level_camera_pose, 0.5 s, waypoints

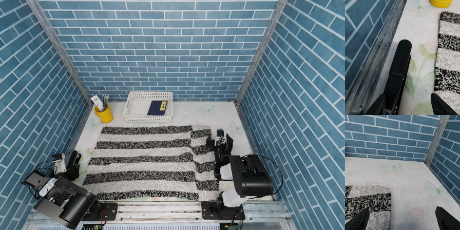R 270 763 489, 15 17 97, 98 -14 -12, 92. L -540 813 319, -15 62 77, 97 -6 23, 64. Camera 871, 0 76 65, 100 0 0
R567691372515517597598486488092 L365703330485562577597494523064

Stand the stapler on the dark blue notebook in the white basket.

L359709338478561576596499529065
